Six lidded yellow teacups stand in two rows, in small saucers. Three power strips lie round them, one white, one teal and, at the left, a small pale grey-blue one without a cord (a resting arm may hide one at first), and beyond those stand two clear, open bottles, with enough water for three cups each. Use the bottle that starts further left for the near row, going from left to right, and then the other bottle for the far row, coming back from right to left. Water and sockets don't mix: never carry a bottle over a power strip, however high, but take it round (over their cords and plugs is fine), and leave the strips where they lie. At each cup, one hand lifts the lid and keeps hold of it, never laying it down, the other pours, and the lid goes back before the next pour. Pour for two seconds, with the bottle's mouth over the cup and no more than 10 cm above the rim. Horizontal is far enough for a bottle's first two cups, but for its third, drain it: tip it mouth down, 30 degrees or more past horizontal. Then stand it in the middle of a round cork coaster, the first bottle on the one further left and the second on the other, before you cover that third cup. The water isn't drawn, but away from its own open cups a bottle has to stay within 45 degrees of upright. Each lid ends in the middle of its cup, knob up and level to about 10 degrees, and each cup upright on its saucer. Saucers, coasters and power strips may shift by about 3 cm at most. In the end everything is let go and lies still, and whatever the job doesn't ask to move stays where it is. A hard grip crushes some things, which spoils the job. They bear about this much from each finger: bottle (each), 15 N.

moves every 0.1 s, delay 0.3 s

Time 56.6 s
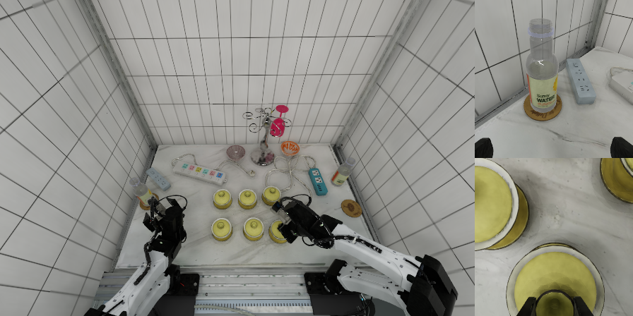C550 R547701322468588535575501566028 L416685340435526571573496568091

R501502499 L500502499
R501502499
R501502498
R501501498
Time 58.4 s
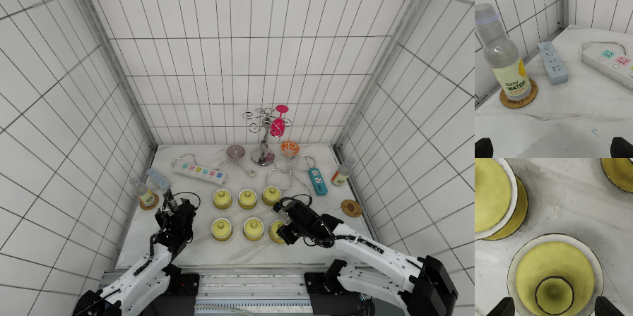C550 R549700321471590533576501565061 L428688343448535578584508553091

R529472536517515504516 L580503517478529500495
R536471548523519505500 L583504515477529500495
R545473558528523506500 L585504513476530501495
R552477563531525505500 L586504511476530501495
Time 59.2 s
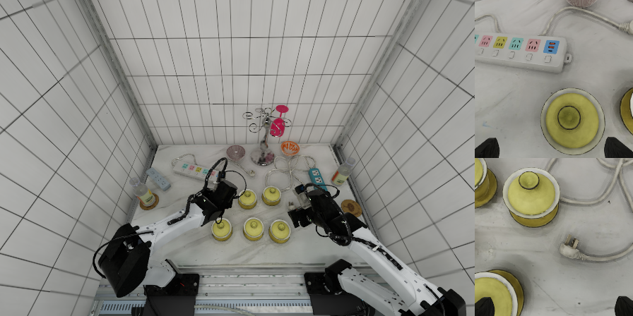C550 R567688339482576563593493536091 L481688358495569572598519489081

R572465560541528502500 L577505502481529500495
R572463554541527501500 L573505501483529500495
R569463547540525501500 L566505499485527499495
R567462541539523500500 L561505499486526498495
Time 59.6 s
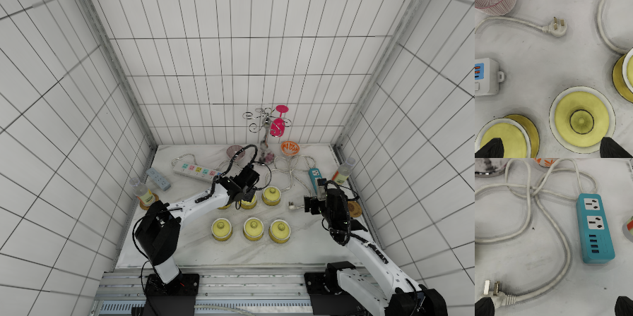C550 R589691355505557582599490501091 L508688364513581557590515459074

R559465534535520500500 L552504498489522498495
R553468527532518500500 L545504498490520497495
R540477520524513500500 L534503498493515498495
R531486514517510500500 L527502499495512497500
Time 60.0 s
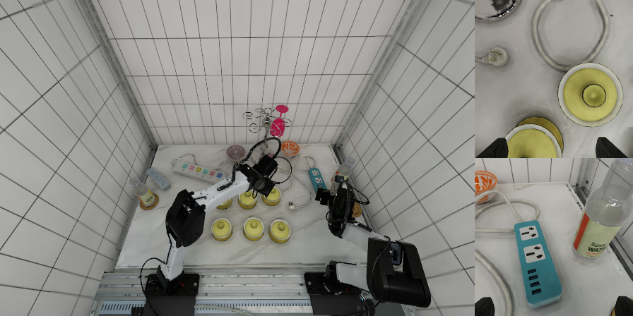C550 R611695366528539588596493472091 L529688368526586544578507438068

R519482511514506499500 L516503497496508498500
R512477510512504498500 L509503496497506499500
R508474510512503498500 L506503496497504499500
R507476509510502498500 L506502497498504499500
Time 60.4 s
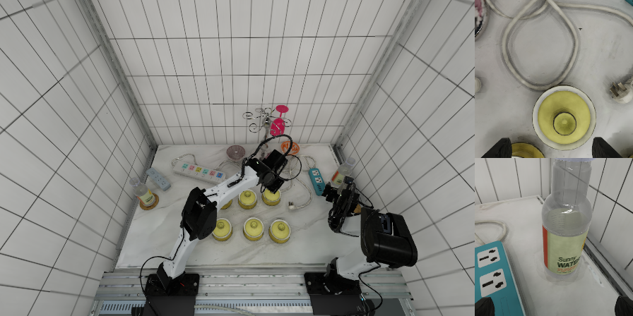C550 R622698370539530587591498459091 L539688370533587536570503429063

R506479508509502498500 L506501497498503499500
R506481508508502499500 L506501498498503499500
R506483507507502499500 L505501498498503499500
R504489505504501499500 L503502498
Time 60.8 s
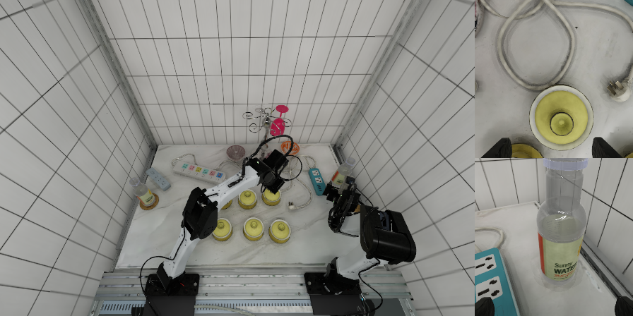C550 R623697371541526588591499458091 L540689369534588535569502428063

R503496502 L501502498
R501501500
R500502499
hold
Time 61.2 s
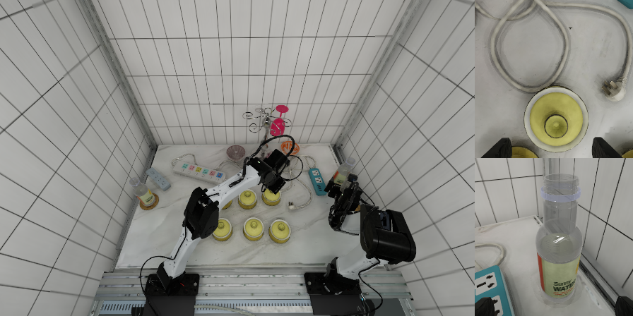C550 R624692373542520589590501457091 L541689369535588532567501426063

hold
R503500505502500499500 L500506501
R506499511504499499500 L500513500
R512503522505499498500 L501519499
R516504529507499497500 L501524498
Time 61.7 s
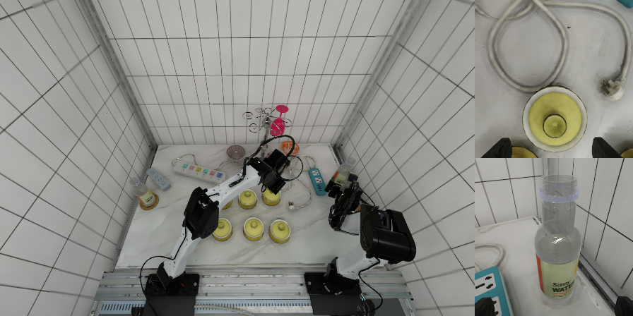C550 R625692373542520588590501457091 L541689368536588532567500425063

R517505536507498497495 L503521499
R516505538507498496495 L504519501502500498500
R513501535506497496495 L504517502503500497495
R510500531505497496495 L503516503503500498495
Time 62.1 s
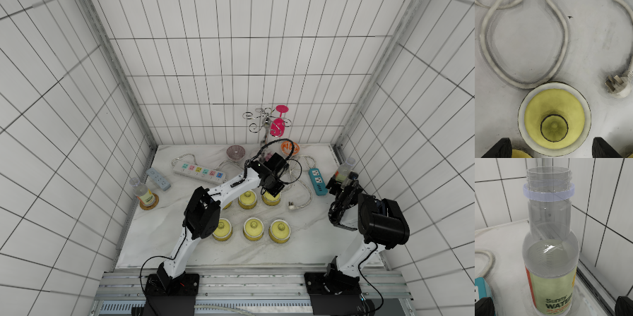C550 R629695378544518588589501455091 L541694368534589531567500425063

R506499521503497497495 L503512503502500498495
R503500514502498498495 L504507504503499497495
R500501507500498498495 L503506503502499498495
R498502503499498499495 L501507501501499499495
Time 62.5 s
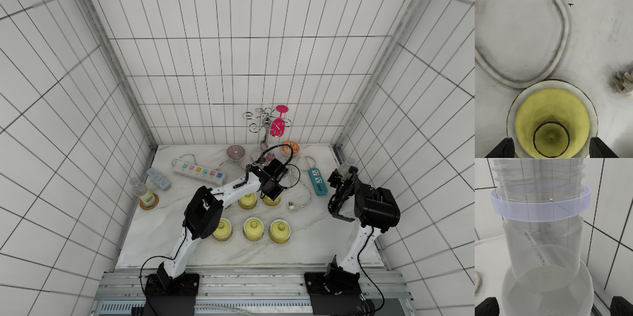C550 R636698391545511589589502455083 L541702367534589530566500425058

R497502502499498499495 L501504501501499499495
R497503501499498499495 L501504501501499499495
R497503501499498499495 L500504500501499500495
R497503501499498499495 L499504500
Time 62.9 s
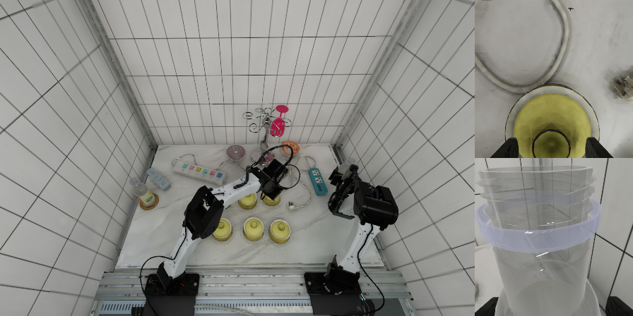C550 R637698393545509589589502455076 L542703368535588532566500425052

R498502501499498499495 L499503500
R498502501499499499495
R499501500500499499495
R500501500500500500495
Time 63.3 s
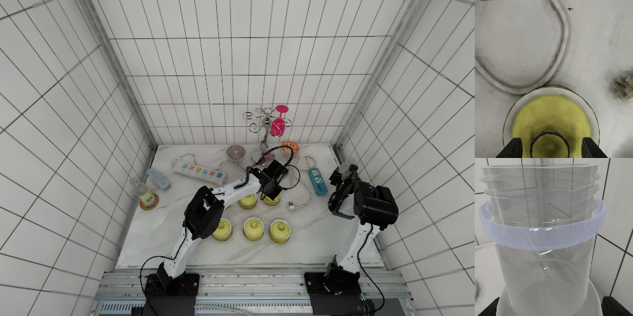C550 R636698394544510589589502455070 L542704367536588532566500425047

R500500500500500500495
R500500500500500500495
hold
hold
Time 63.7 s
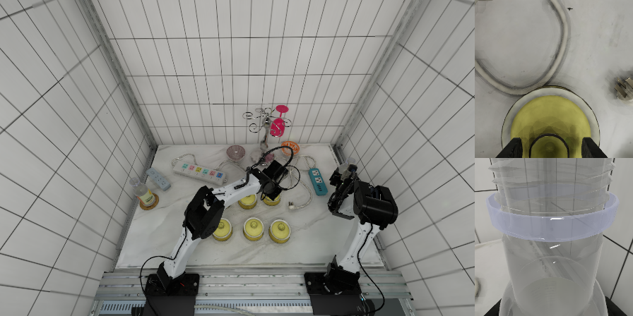C550 R636698394543510590590501456063 L542704368536588532566500425047

R500500500500500500495
R500501500499500500508
R500499499
R500497499498500501500
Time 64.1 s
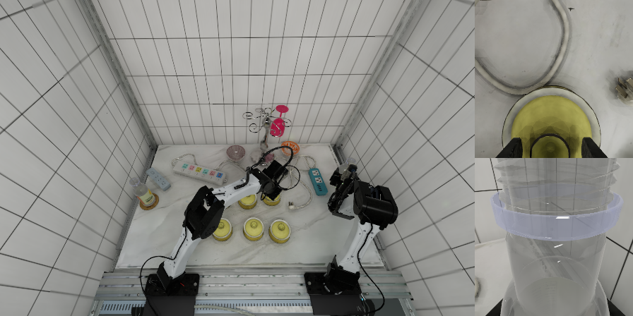C550 R636698394543510590590501456062 L542704368536588532566500425047

R500488499497500501500
R500480499497500501500
R500470499
R500462500501500500500
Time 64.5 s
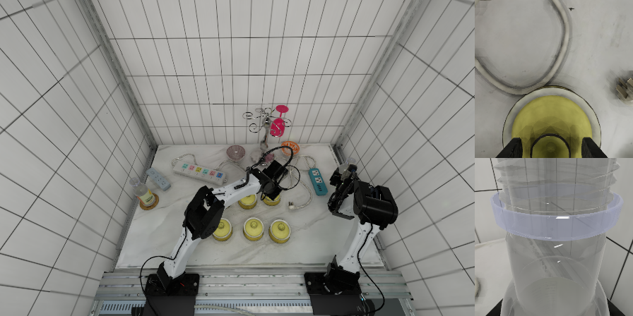C550 R636698394543510590590501456062 L542704368536588532566501425047

R501465500
R501470501503500499500
R500480500
R500486500
